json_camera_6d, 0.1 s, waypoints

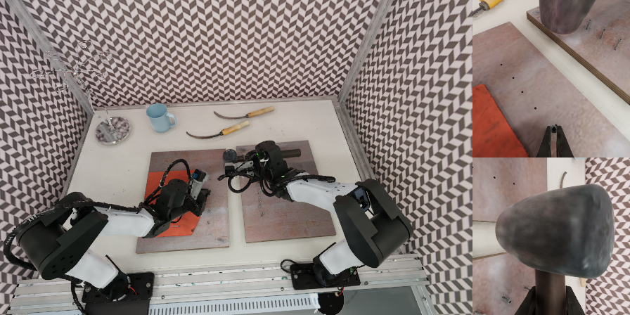R 34 4 864, -45 -27 85, -7 -94 -34, 24. L -103 122 870, 55 -21 81, 79 46 -41, 5. Camera 847, -1 -54 -84
{"right": {"position": [0.034, 0.004, 0.864], "rotation": [-0.893, 0.207, -0.400, -0.068, -0.940, -0.336], "gripper": 0.024}, "left": {"position": [-0.103, 0.122, 0.870], "rotation": [0.286, -0.862, -0.418, 0.788, 0.460, -0.409], "gripper": 0.005}}

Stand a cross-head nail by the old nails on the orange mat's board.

{"right": {"position": [0.034, 0.004, 0.864], "rotation": [-0.895, 0.205, -0.396, -0.066, -0.939, -0.336], "gripper": 0.000}, "left": {"position": [-0.103, 0.124, 0.874], "rotation": [0.300, -0.856, -0.420, 0.784, 0.472, -0.403], "gripper": 0.000}}
